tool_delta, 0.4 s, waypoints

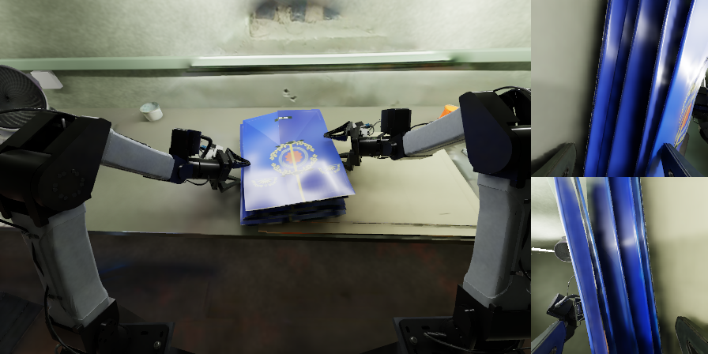R 179 484 541, -88 30 37, 29 95 -10, 91. L -95 509 472, 78 51 36, 47 -86 20, 69. Camera 554, -3 75 66, 100 5 0

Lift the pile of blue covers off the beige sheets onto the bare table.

R497509504499498501501 L500497501501501499498
